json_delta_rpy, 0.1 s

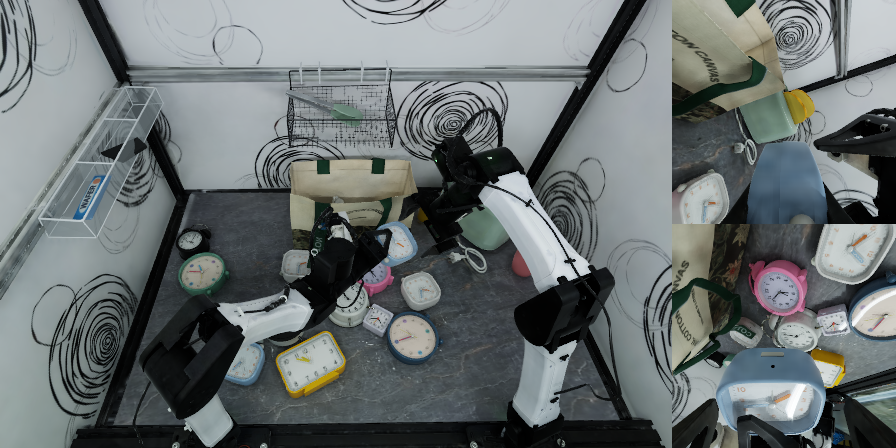R 363 -108 257, 9 43 -90, -84 -45 -30, 93. L 369 -40 238, 75 -65 -13, -16 -37 92, 38. Camera -126 74 886, 64 -1 -77, -1 -100 0

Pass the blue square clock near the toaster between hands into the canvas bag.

{"right": {"position": {"x": 1.4, "y": -13.0, "z": -6.1}, "rotation": {"roll": -2.7, "pitch": -3.4, "yaw": 4.6}, "grip": 1.00}, "left": {"position": {"x": 10.6, "y": 7.5, "z": 0.0}, "rotation": {"roll": -1.5, "pitch": 4.8, "yaw": -0.6}, "grip": 0.26}}
